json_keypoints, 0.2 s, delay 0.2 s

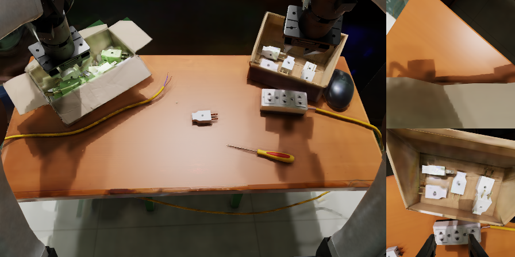R 438 -241 132, 26 -4 -97, -26 -97 -3, 38. L 457 270 65, 21 22 -95, 63 -77 -4, 50. Camera 28 3 564, 46 -3 -89, -4 -100 1
{"right": {"points": [406.9, -236.1, 247.8, 445.3, -213.0, 132.8, 430.4, -268.8, 131.1]}, "left": {"points": [432.1, 243.4, 179.1, 479.3, 243.2, 63.3, 435.0, 297.1, 66.3]}}

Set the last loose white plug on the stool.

{"right": {"points": [406.6, -236.2, 247.7, 445.0, -213.4, 132.7, 430.2, -268.5, 131.0]}, "left": {"points": [432.2, 244.7, 162.4, 479.7, 247.6, 46.7, 434.4, 301.7, 51.1]}}
